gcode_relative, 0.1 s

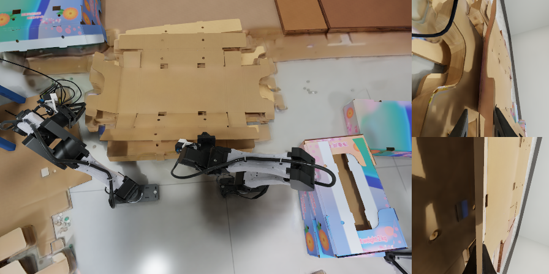R 188 -79 159, 84 -1 -54, 54 -3 84, 3. L 350 415 155, 73 -61 -31, 2 -43 90, 28. Camera -151 -29 1017, 36 -6 -93, -8 -100 3

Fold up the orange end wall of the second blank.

T1 G91 G1 X0.0 Y0.0 Z0.0 A-0.2 B0.0 C-0.1 S0.0
T2 G91 G1 X-0.2 Y0.1 Z-0.5 A-0.2 B-0.1 C0.0 S29.3
